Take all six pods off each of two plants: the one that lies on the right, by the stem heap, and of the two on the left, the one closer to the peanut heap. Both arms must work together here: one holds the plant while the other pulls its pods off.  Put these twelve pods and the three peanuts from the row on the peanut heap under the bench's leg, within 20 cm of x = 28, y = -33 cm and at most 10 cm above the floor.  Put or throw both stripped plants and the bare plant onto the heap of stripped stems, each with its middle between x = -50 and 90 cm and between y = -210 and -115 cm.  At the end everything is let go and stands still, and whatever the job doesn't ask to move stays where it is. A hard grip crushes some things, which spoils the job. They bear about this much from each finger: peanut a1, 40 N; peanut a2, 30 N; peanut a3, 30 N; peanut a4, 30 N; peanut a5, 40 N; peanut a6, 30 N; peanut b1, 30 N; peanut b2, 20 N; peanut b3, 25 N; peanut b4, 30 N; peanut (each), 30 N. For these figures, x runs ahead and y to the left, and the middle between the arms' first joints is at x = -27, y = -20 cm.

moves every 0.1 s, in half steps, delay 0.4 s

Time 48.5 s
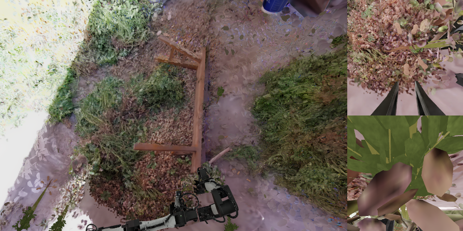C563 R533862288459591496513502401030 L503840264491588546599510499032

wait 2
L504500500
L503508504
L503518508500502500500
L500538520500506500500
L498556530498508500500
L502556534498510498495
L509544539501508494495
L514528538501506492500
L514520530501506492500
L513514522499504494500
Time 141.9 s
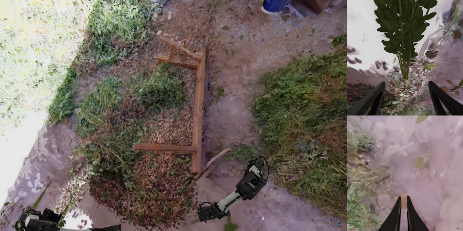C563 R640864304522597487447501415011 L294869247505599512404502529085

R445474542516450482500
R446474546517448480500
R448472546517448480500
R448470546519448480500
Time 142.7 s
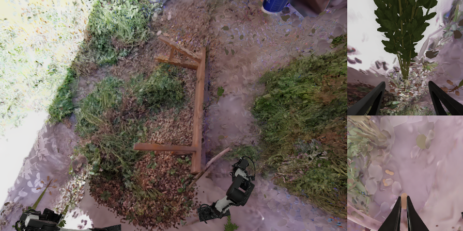C563 R618860306529596498477505403011 L294869247505599512404502529085

R440464545516452482500
R440464545518452482500
R438464543518454482500
R436464543518454482500
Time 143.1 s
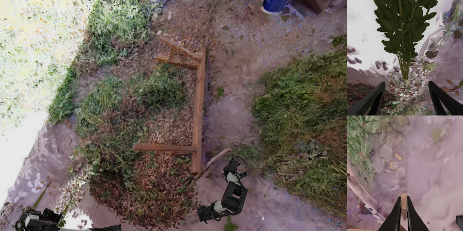C563 R605856309533594512503511401011 L294870247505599512404502529085

R434464544518454482500
R432464544518454482500
R432464544520456482500
R430466544522456483500
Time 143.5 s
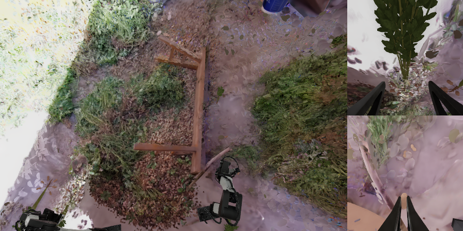C563 R591851313533590527531517406011 L294870247505599512404502529085

R430466544522456483500
R428466546522456485500
R426464549524456485500
R424464549526458485500
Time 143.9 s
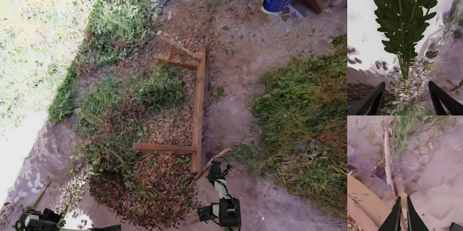C563 R579847316531587539552519417011 L294870247505599512404502529085

R420466549528458485500
R419466551528458485500
R417468552530456487500
R415472552530456487500
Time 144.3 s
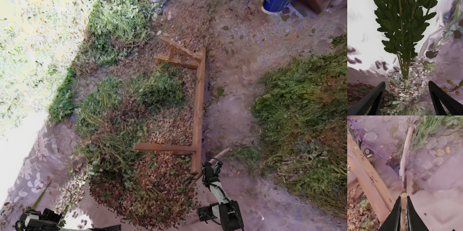C563 R564844319524582552574519435011 L294870247505599512404502529085

R413480550528456487500
R409486549528456487500
R407486551529456489500
R405488551533456492500
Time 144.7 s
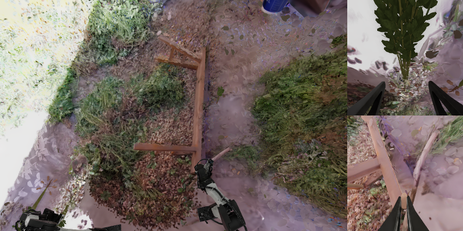C563 R551841322515576564588520456011 L294870247505599512404502529085

R403488551533456492500
R401490550535458494500
R399490552537458496500
R397492554538458499500
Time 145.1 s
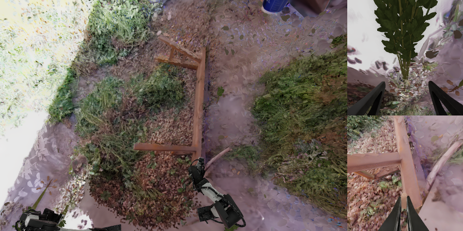C563 R538842325504570571596516479011 L294870247505599512404502529085

R393490553538458501500
R389490555540456503500
R380488556539454507500
R376488557541454511500
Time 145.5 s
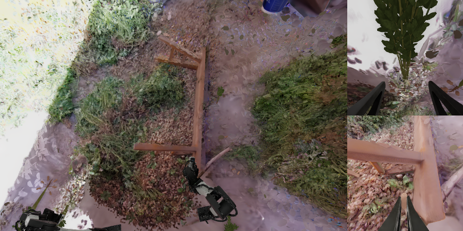C563 R526846328492565576599511501011 L294870247505599512404502529085

R374490555541454513500
R381494552539456513500
R385496549539458513500
R399500548535466514500
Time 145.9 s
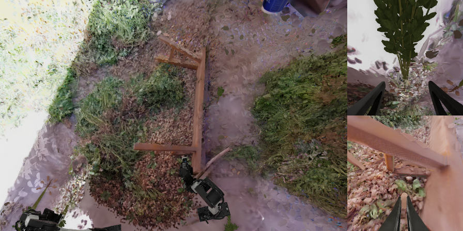C563 R515853331482560578598504520011 L294870247505599512404502529085

R412500544531472514500
R431492536526478515500
R444490533522482515500
R454492531518486514500
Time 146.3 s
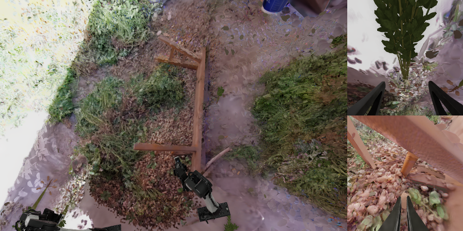C563 R504859335470553579594500535011 L294870247505599512404502529085

R458498529517488512500
R464498528515490512500
R469498524513490512500
R471496525513490512500
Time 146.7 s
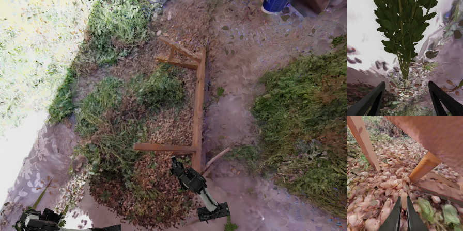C563 R497863339463548580590499543011 L294870247505599512404502529085

R469496522513490510500
R471498523513492510500
R473498523513492510500
R477494519513492510500
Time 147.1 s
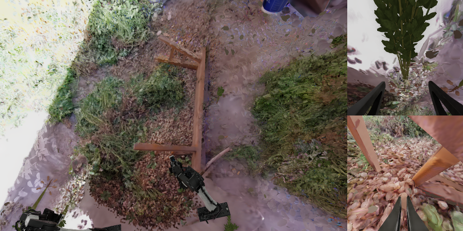C563 R494866341462547580590499544011 L294870247505599512404502529085

R480490518513492510500
R480486516513492512500
R480484516513492512500
R480486516513492512500
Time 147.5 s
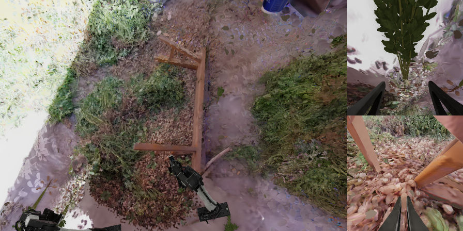C563 R493868342461547579589499545011 L294870247505599512404502529085

R480486516513492510500
R484484514511494509500
R486480512511496509500
R491482509509498507500
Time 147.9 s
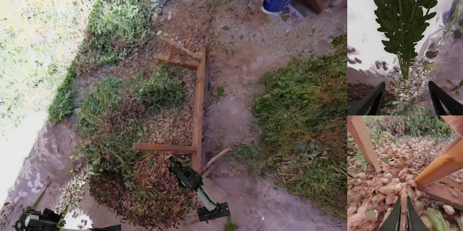C563 R493868342461546579589499545011 L294870247505599512404502529085

R493486507505498505500
R498492504
R500496502
hold
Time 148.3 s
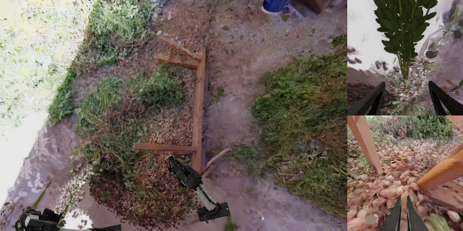C563 R491868344457543580588500547011 L294870247505599512404502529085

hold
hold
R500498500500502500521
R500498500500502500521
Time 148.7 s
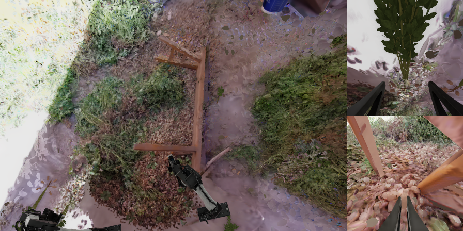C563 R490867344456540580588500548011 L294870247505599512404502529085

R503490494500502500512
R505484491
R513462477
R522442464
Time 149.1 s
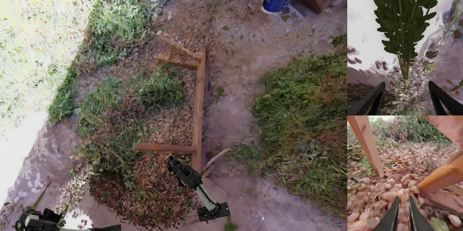C563 R490867344456540580588500548025 L294870247505599512404502529085

R531422463498504502506
R536418466496508503506
R553434464490514501500
R569454462482518500500
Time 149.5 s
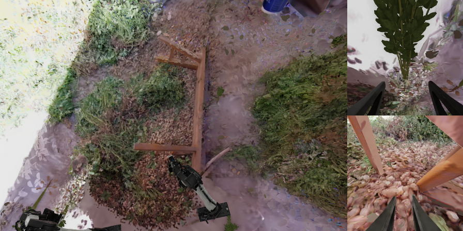C563 R491867343456541580588500548032 L294870247505599512404502529085

R583470464478524497500
R589476464474526497500
R597482467472528497500
R601486464472528495500
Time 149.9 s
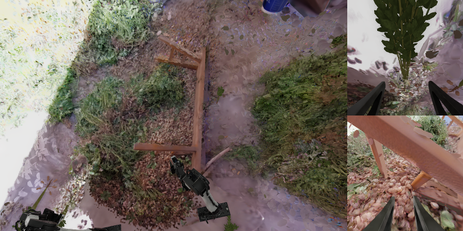C563 R497852338456540580588502547037 L294870247505599512404502529085

R603494462470528494500
R604502458468528494500
R604506456466528494500
R605512452465526494500
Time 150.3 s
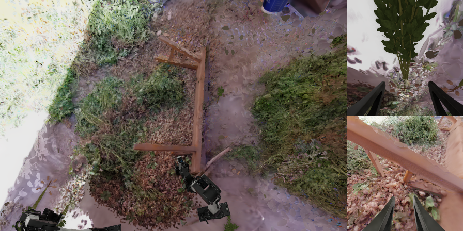C563 R506845334461545581591506540037 L294870247505599512404502529085

R603518450463524493500
R601524446460524495500
R600530444458522495500
R598534441458522497500
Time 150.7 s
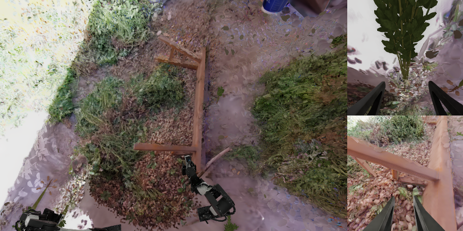C563 R519839332471551581596510527037 L294870247505599512404502529085

R596538443458520497500
R591536445460520499500
R587534448462518501500
R582528454466516502500
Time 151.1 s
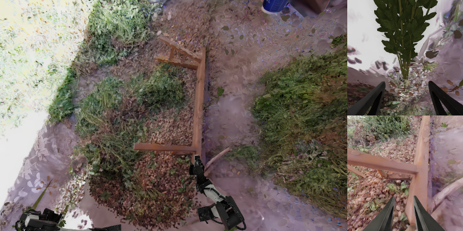C563 R536835330484560578599512511037 L294870247505599512404502529085

R577524461468514502500
R575518467470512500500
R572516472472512501500
R572522474471512503500
